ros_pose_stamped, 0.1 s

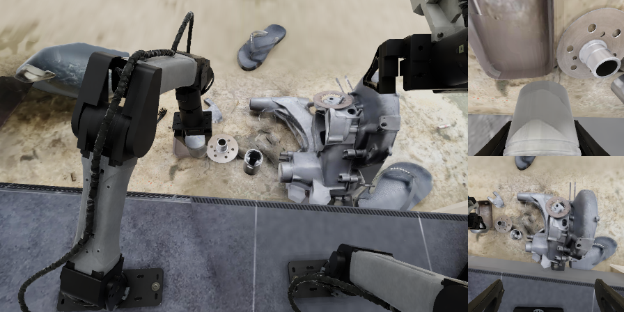R 273 -270 471, 46 2 -89, 1 -100 -1, 93. L 366 75 105, -26 -1 -97, -1 -100 1, 58. Camera 18 2 776, 41 -5 -91, -5 -100 3
right_pose: {position: {x: 0.2730, y: -0.2701, z: 0.4706}, orientation: {x: -0.972, y: -0.003, z: -0.235, w: 0.007}}
right_gripper: {position: 0.0932}
left_pose: {position: {x: 0.3658, y: 0.0748, z: 0.1049}, orientation: {x: 0.991, y: -0.003, z: -0.131, w: 0.007}}
left_gripper: {position: 0.0575}

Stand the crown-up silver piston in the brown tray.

left_pose: {position: {x: 0.3816, y: 0.0957, z: 0.0895}, orientation: {x: 0.988, y: -0.001, z: -0.152, w: -0.003}}
left_gripper: {position: 0.0169}
